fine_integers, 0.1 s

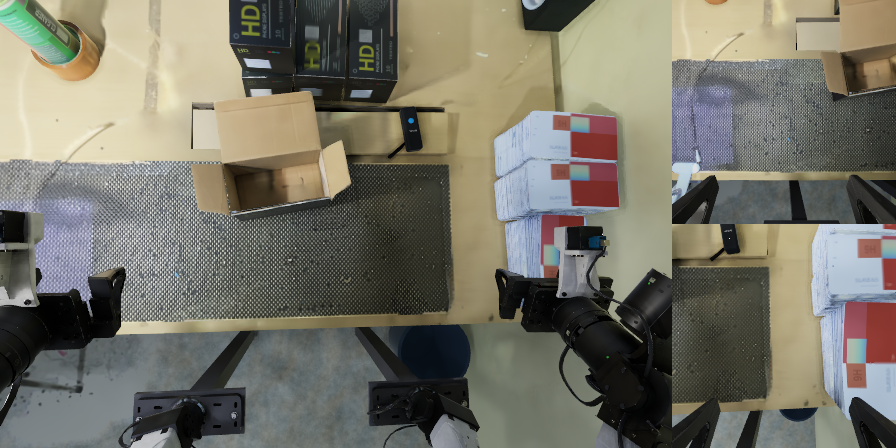R 268 -336 246, 46 -5 -89, -3 -100 4, 95. L 281 279 306, 47 0 -89, 0 -100 0, 95. Camera 302 10 769, 9 -9 -99, -1 -100 9
26801,-33585,24609,30064,-261,7266,9460,28121,27933,30612,-30485,10,-7526,9460

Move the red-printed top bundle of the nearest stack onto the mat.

27834,-36636,23229,29129,844,8738,9460,28120,27933,30613,-30485,10,-7526,9460
